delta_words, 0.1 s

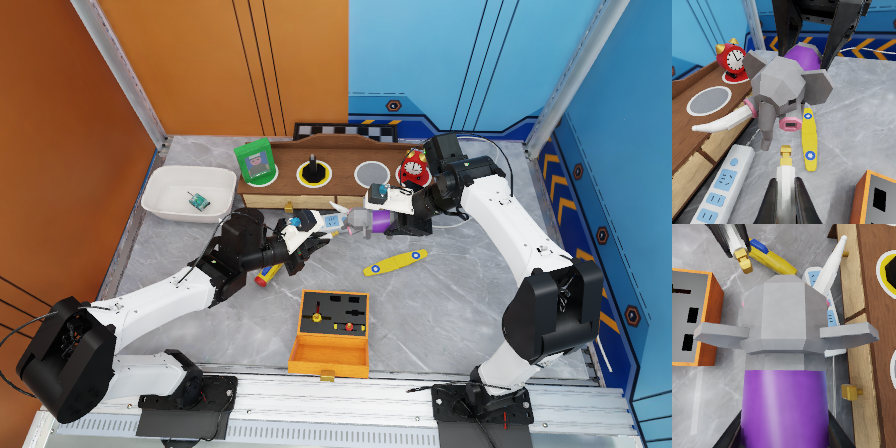R 101 704 454, -60 79 13, 3 -14 99, 47. L -40 712 417, 84 33 43, 40 15 -90, 12. Camera 905, -1 84 54, 100 2 0

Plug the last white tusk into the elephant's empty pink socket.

R left 2 up 7 away 4 tipaway 2 tipleft 1 close 46 L right 0 tipaway 0 close 12
